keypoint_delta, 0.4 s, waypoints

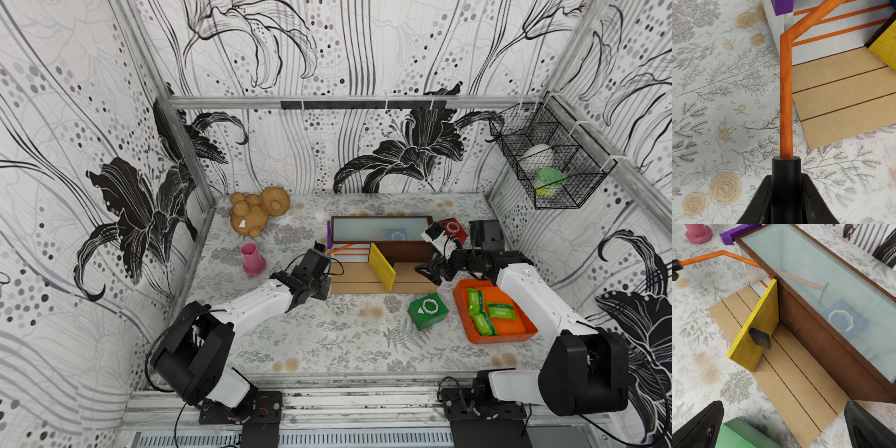R 256 728 478, -58 66 47, 63 0 77, 88. L -55 815 453, 18 82 54, 96 -2 -29, 17. Camera 908, 0 77 64, 100 0 0

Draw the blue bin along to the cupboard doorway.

R477520452483481459449479493 L501501499483500505515499495
